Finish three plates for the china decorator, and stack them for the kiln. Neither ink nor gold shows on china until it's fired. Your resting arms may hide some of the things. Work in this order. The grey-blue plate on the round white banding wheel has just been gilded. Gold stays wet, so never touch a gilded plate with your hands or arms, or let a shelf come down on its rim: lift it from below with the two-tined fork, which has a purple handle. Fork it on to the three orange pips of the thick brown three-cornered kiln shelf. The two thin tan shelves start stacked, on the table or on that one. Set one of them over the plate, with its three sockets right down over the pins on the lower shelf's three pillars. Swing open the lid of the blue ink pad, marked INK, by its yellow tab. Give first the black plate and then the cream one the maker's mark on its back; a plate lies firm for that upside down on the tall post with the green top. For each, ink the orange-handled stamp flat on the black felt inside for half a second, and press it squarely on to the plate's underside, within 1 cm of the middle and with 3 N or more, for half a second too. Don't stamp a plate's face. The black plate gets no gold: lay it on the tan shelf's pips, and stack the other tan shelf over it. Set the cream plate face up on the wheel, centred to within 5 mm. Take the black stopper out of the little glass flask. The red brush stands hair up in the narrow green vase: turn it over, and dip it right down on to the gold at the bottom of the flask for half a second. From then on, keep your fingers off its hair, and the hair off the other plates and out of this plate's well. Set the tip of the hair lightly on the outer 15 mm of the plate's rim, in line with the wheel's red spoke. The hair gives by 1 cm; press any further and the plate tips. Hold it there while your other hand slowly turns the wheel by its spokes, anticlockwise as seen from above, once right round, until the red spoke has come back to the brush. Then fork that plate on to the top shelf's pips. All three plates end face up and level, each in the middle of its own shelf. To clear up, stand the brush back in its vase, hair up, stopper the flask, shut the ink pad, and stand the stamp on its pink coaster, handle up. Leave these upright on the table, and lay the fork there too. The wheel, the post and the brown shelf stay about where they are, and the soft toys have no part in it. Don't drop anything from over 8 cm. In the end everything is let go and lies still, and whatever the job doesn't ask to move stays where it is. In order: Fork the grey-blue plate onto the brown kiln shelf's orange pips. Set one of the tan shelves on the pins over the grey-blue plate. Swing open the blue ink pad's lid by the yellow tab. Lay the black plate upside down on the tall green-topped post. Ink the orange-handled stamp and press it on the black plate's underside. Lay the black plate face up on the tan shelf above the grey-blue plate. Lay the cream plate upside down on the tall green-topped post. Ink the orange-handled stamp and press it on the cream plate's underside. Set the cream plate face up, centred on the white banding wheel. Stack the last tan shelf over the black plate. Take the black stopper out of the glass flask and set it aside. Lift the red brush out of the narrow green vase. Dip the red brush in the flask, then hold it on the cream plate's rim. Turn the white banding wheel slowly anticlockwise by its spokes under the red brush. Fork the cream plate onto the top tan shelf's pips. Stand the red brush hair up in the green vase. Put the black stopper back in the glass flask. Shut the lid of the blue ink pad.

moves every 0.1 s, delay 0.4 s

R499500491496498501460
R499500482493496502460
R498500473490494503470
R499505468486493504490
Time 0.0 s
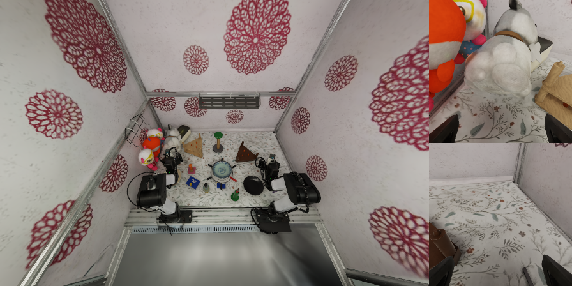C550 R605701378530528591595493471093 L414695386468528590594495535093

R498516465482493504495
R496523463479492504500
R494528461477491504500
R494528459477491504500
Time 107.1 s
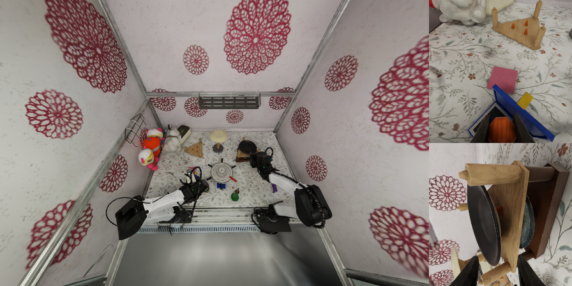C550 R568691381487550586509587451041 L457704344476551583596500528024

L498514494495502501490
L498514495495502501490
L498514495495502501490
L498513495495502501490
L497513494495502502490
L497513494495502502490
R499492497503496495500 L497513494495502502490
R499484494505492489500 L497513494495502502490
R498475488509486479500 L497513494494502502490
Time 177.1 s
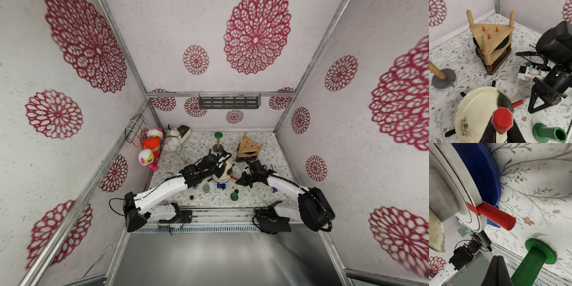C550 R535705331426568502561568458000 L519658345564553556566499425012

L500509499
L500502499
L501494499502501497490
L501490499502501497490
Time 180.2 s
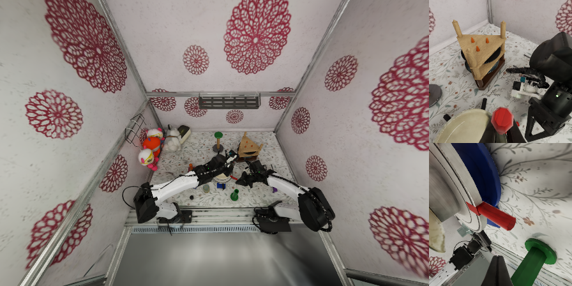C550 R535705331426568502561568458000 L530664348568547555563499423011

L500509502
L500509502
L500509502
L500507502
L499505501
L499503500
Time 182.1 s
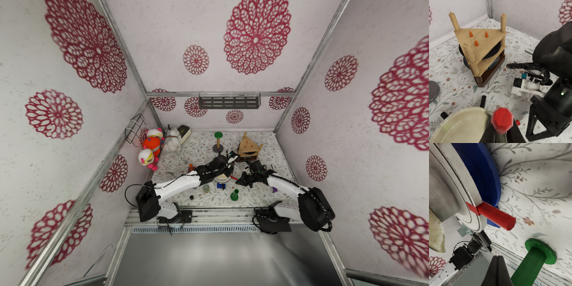C550 R535705331426568502561568458000 L530667349567550555564499423011

R478515507502501501500
R475521506504500501500
R486521505509495501500
R498516506515491502500
R507507511522487503500
R512504513526484503500
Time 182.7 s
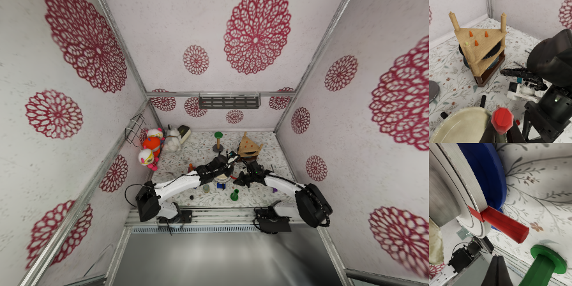C550 R530707332426567502561568460000 L530667349567550555564499423011

R513503512527482502500
R513503510527481502500
R512503510527480501500
R512504510527480501500
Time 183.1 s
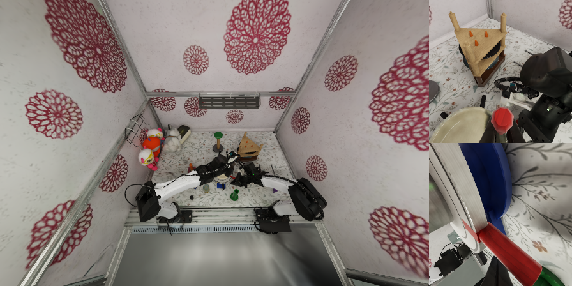C550 R529712334426567504564573475000 L530667349567550555564499423011

R511504511528480500500
R510502513528481500500
R509500516529481500500
R507499518529481500500
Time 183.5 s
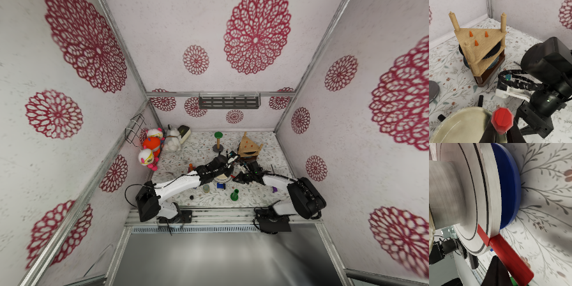C550 R532712339424564509565576505000 L530667349567550555564499423011

R505497522530481500500
R504496524530481499500
R503495526530482499500
R502495527530482499500
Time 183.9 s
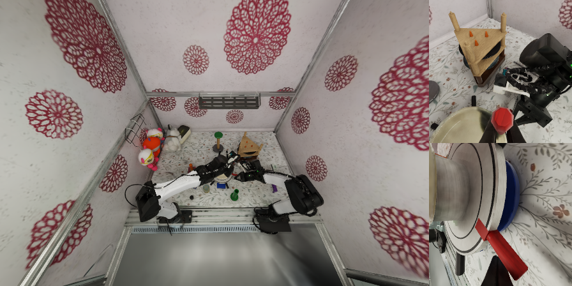C550 R536713344423563512563570534000 L530667349567550555564499423011

R500495528530482498500
R498496529530482497500
R495496529528483497500
R493496530526484497500
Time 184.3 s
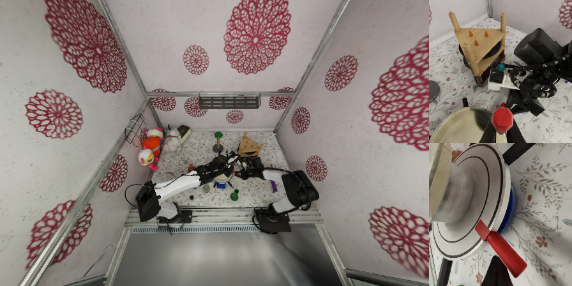C550 R538713352423562516557555561000 L530667349567550555564499423011

R498491521519488498500
R503486513514492500500
R518480493503498502500
R530477477493503504500
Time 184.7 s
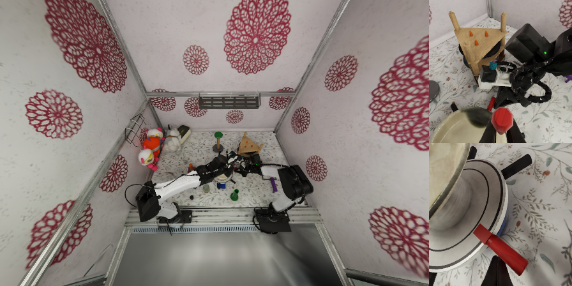C550 R537713361423560519547534581000 L530667349567550555564499423011

R533476467485508507500
R530482459477511508500
R515498449463516510500
R503507444453521511500
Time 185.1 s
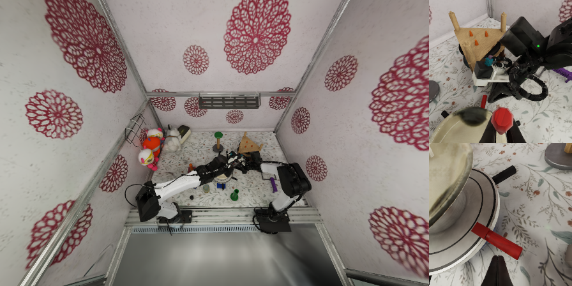C550 R539710365423559523543522588000 L530667349567550555564499423011

R494509444448525511500
R490506449447528510500
R487503457448530508500
R487504463448531506500
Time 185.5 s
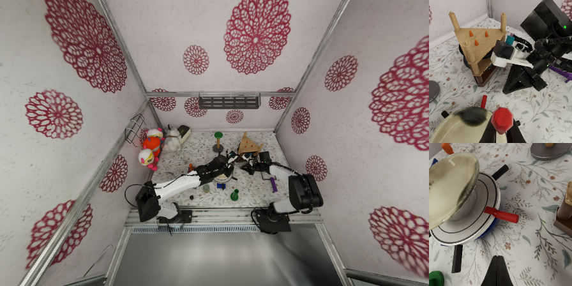C550 R548703358423559524553538576000 L530667349567550555564499423011

R487506467448532503500
R486507470448533501500
R486508474452531499500
R486508477455530498500
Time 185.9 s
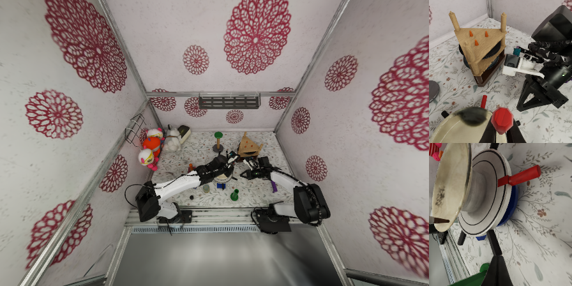C550 R544703344422561515562570537000 L530667349567550555564499423011

R491507483466523497500
R494505488475517498500
R498503494485511498500
R500502497491507499500
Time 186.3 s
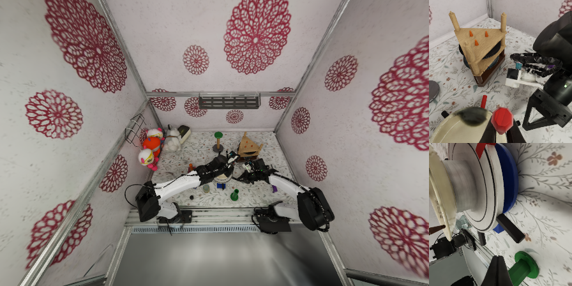C550 R537704335424565506564576487000 L530667349567550555564499423011

R501501499495504499500
R501501499497503499500
R501501499498502499500
hold
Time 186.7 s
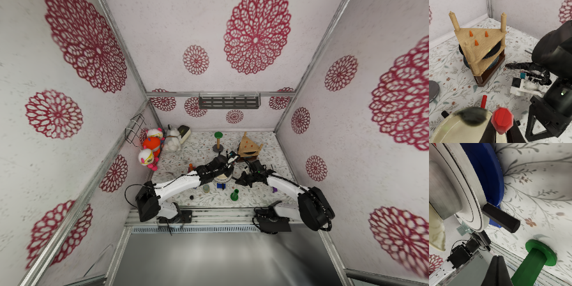C550 R535705331426567502562568461000 L530667349567550555564499423011

hold
hold
hold
hold
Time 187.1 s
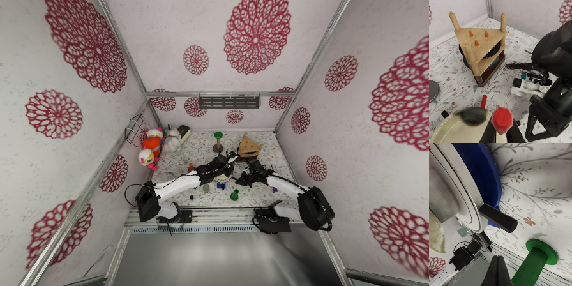C550 R535705331427568502561567458000 L530667349567550555564499423011

hold
R494501503500502501500
R489503506500504501500
R480512506501502502500
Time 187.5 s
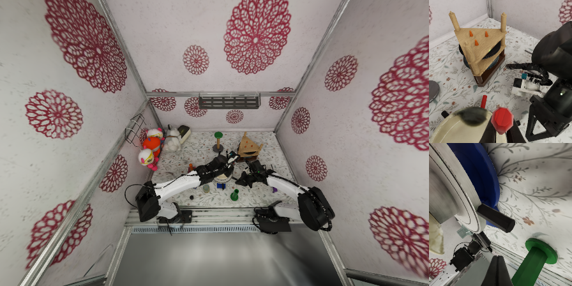C550 R535705331427568502561566457000 L530667349567550555564499423011

R474522506502500502500
R482524506508495501500
R493520507514491501500
R504509512522487503500
R509505513526483503500
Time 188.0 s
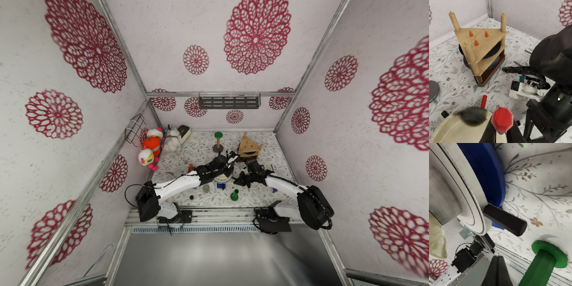C550 R531706331426568502560567456000 L530667349567550555564499423011

R513505514528482502500
R512504512528480502500
R511504512529479502500
R511504512529479502500
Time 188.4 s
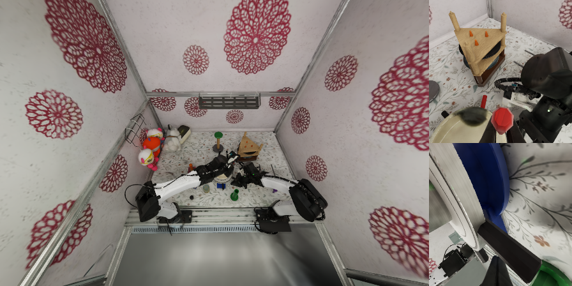C550 R528711333426567503563571469000 L530667349567550555564499423011

R511504513529479501500
R510504514529479500500
R509504515530479500500
R508502518531479500500
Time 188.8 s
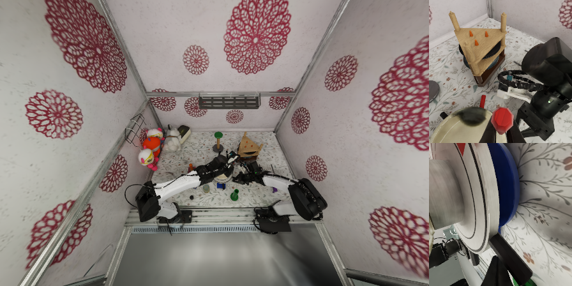C550 R532711338425565509565576499000 L530667349567550555564499423011

R506499522531480500500
R505497525532480500500
R503495528532480499500
R502496529532480499500
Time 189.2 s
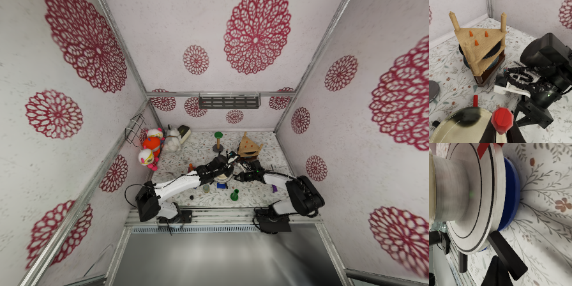C550 R536713343424564512564571529000 L530667349567550555564499423011

R500496530532481498500
R498497530532481497500
R496497531530482497500
R494497533529482496500
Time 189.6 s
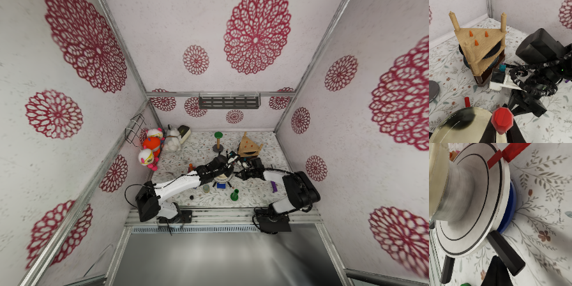C550 R538713350423562516558558557000 L530667349567550555564499423011

R496493529524485497500
R499490522520488498500
R514484501507496501500
R527483481495502504500
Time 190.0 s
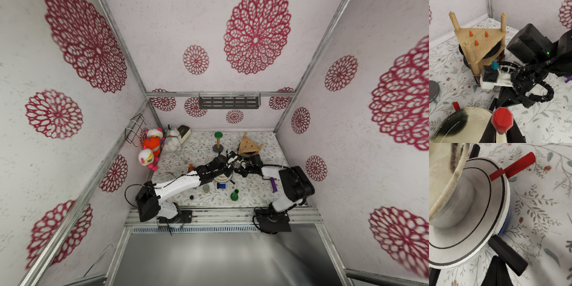C550 R537713359423561519548537579000 L530667349567550555564499423011

R535481468486507506500
R534481461481509508500
R518494453468515509500
R504506446456520511500
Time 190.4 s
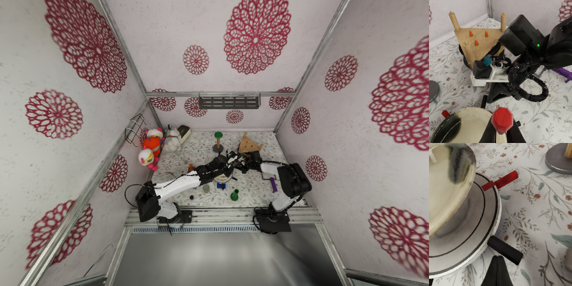C550 R538709366423559523543522588000 L530667349567550555564499423011

R494511445448525511500
R490509450446527511500
R488505458447529509500
R487505463448531506500
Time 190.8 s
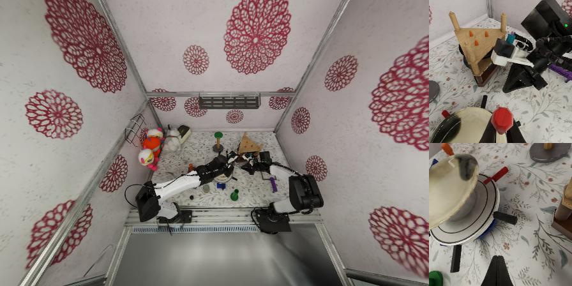C550 R548702358423559525553537577000 L530667349567550555564499423011

R485506467449532504500
R485507471449532502500
R485508476452531500500
R485509480455529498500
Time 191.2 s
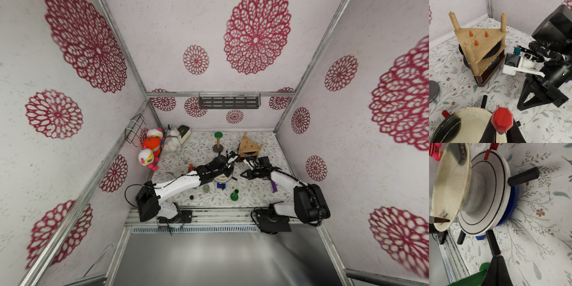C550 R544703344422561515562569537000 L530667349567550555564499423011

R488508485466522497500
R492505491477516497500
R497503498487511498500
R499501501493507499500
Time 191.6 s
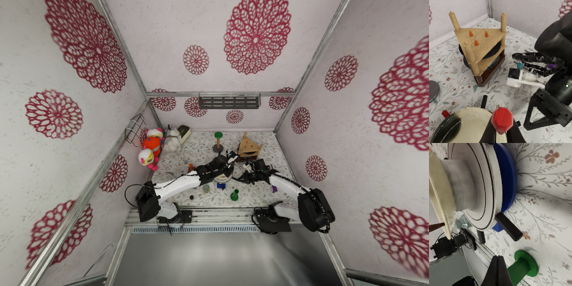C550 R538703334424565506564576486000 L530667349567550555564499423011

R500501502496504500500
R500500502
hold
hold
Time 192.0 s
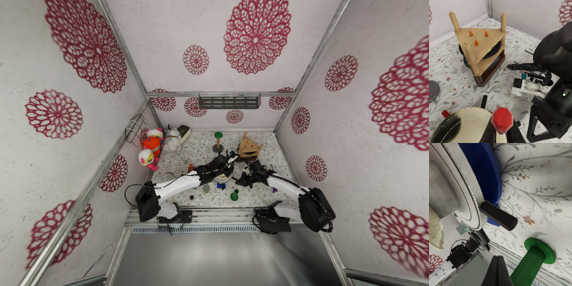C550 R535705330426568502562568460000 L530667349567550555564499423011

hold
hold
hold
hold
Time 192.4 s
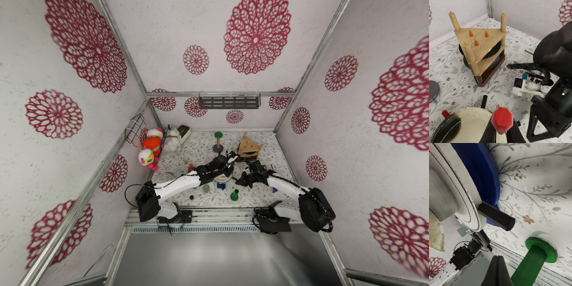C550 R535705331427568502561567457000 L530667349567550555564499423011

hold
hold
R495500502499502500500
R492501504497505500500
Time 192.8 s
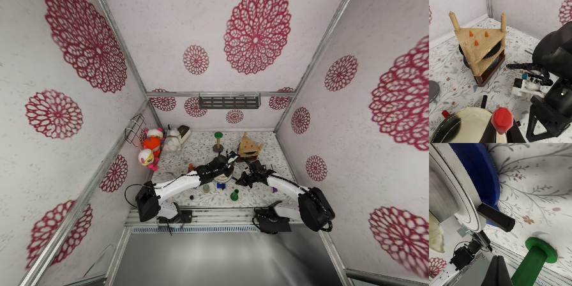C550 R535705331427568502561567457000 L530667349567550555564499423011

R482509506499504501500
R474517506502502501500
R478520505506498501500
R486520504510495501500
R499513508517491501500
R506508509523486502500
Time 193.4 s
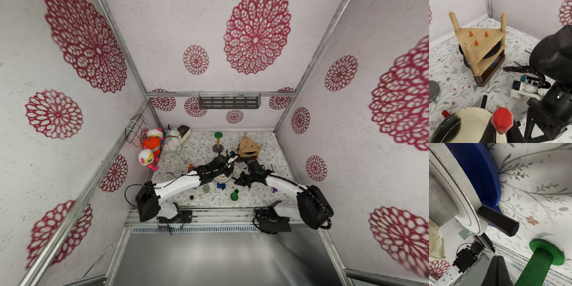C550 R532706331426568501560565454000 L530667349567550555564499423011

R511505511527483501500
R514505511528481501500
R513505510529480501500
R513505509529479501500
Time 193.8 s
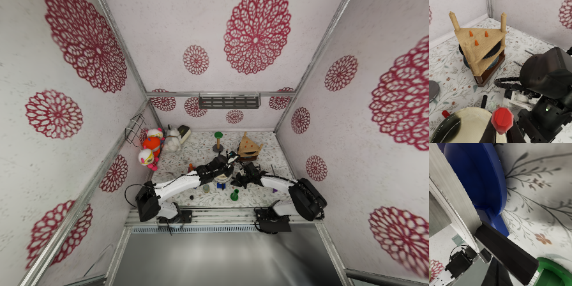C550 R527711332426567501562569463000 L530667349567550555564499423011

R512505509529480500500
R512504510529480500500
R510504511529480499500
R510503513529480499500
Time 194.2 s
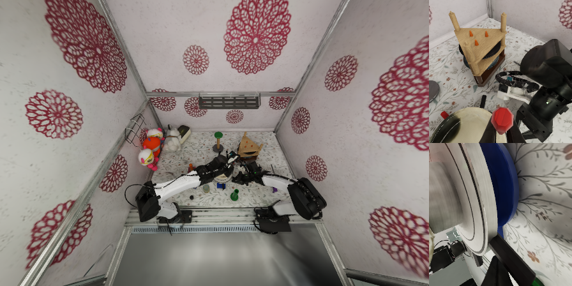C550 R531711337424565507564576491000 L530667349567550555564499423011

R508502515529481499500
R507500518530481499500
R504497522531481499500
R503496524532481498500
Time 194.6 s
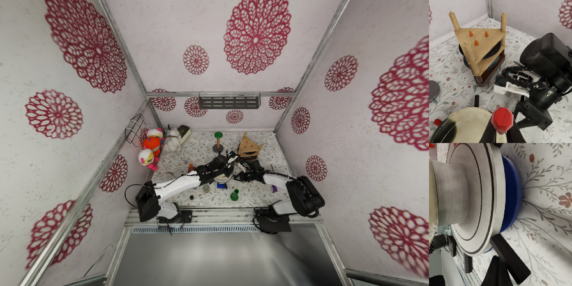C550 R535712342423563511564574521000 L530667349567550555564499423011

R502495526532481498500
R501495526532481497500
R499496528531482497500
R497497529530482496500
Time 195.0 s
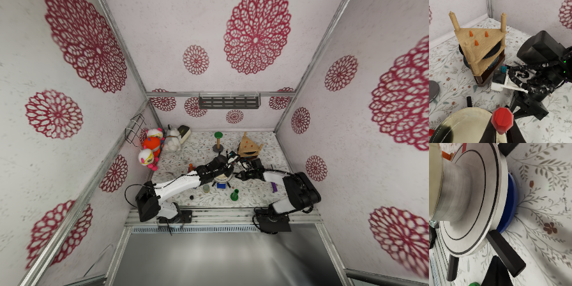C550 R537713348423562514560564549000 L530667349567550555564499423011

R494497529528483496500
R492497528526484496500
R498491517519488498500
R504486507512492499500
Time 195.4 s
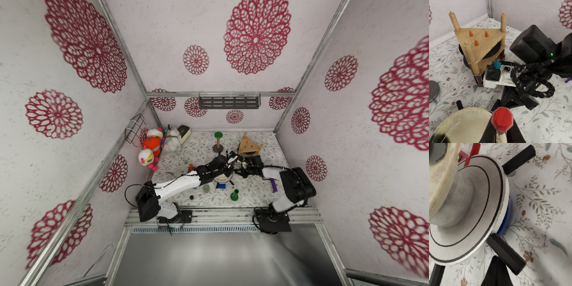C550 R538713357422560518552545573000 L530667349567550555564499423011

R519480490502498501500
R531475476494502503500
R532475466486508506500
R526484458477512508500
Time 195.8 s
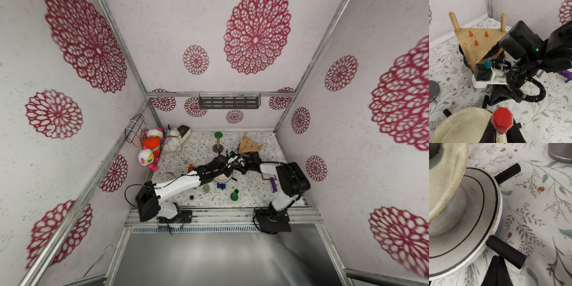C550 R536712365422559521543526587000 L530667349567550555564499423011

R511500448463516509500
R500508444453521510500
R493508447449525510500
R491506451449527509500
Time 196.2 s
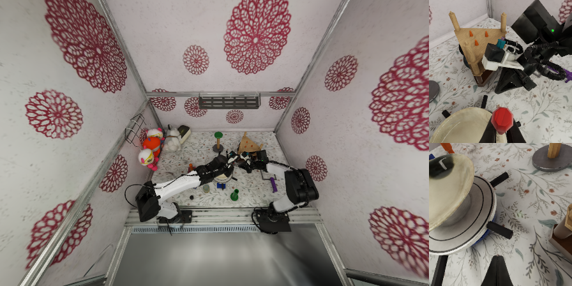C550 R545703363422558525547527584000 L530667349567550555564499423011

R487504458449529506500
R487505462449530504500
R486507466450531502500
R486508469451531500500
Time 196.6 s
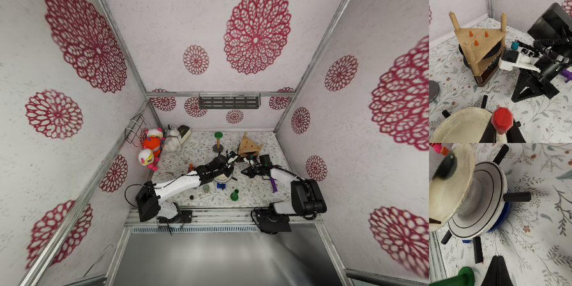C550 R547704349422560518558559556000 L530667349567550555564499423011

R486510474454530498500
R486510478457528497500
R490508484468522496500
R493506489477515496500
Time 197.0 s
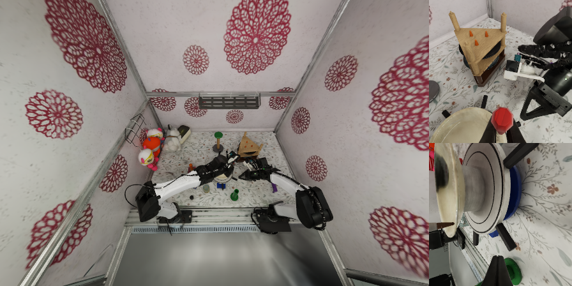C550 R541703339422562510563577509000 L530667349567550555564499423011

R498504495487510497500
R500503498493506498500
R501503499496504498500
R501503499498502498500
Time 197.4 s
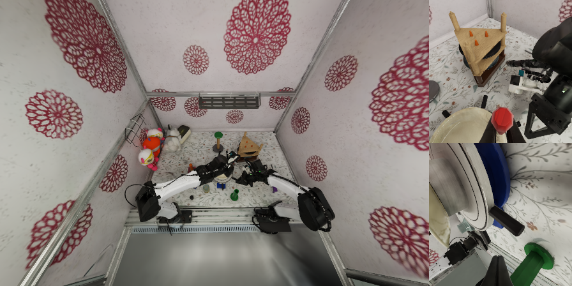C550 R535704332425566503562571467000 L530667349567550555564499423011

R501502499
R501502499
R501502499
hold
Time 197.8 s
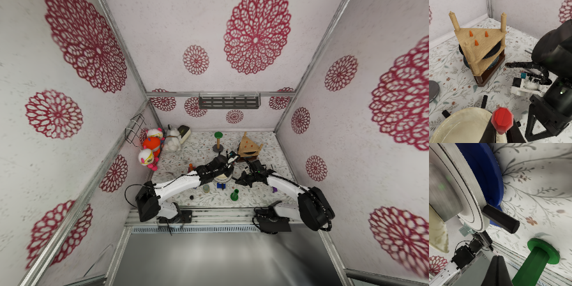C550 R535704331426567502560568458000 L530667349567550555564499423011

hold
hold
R497500501498503500500
R494499502496506501500
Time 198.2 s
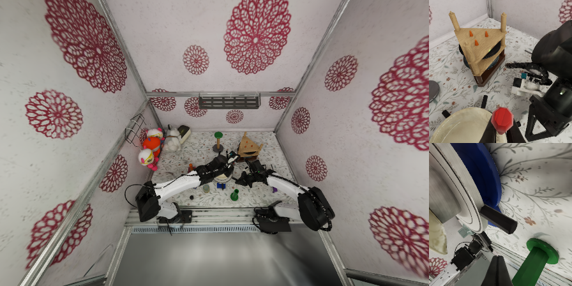C550 R535705331427568502561567457000 L530667349567550555564499423011

R484507504497505501500
R476515506500503502500
R477520506505498502500
R483521505508495502500
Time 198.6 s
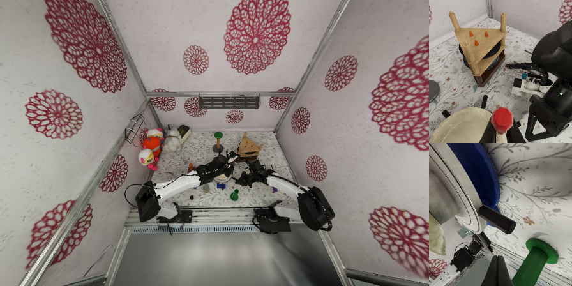C550 R535705331427568502561566455000 L530667349567550555564499423011

R496513508516491503500
R504507511522486503500
R510503512527483503500
R512501514529481503500
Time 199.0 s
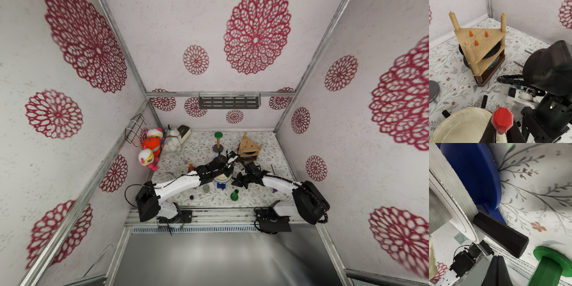C550 R528710331427569500561564454000 L530667349567550555564499423011

R512502512529480503500
R512502511529479503500
R511502511529479502500
R511502512529479502500
